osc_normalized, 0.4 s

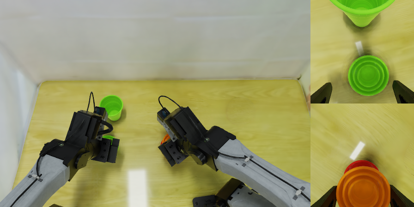R 194 -103 61, 35 21 -91, 51 -86 0, 77. L 225 125 54, 38 -15 -91, -34 -94 1, 92. Camera -38 -10 820, 44 -6 -89, -14 -99 0

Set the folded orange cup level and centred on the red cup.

[0.014, 0.024, -0.095, 0.004, -0.004, 0.001, -0.53, 0.011, -0.086, -0.121, -0.003, -0.008, -0.003, -1.00]
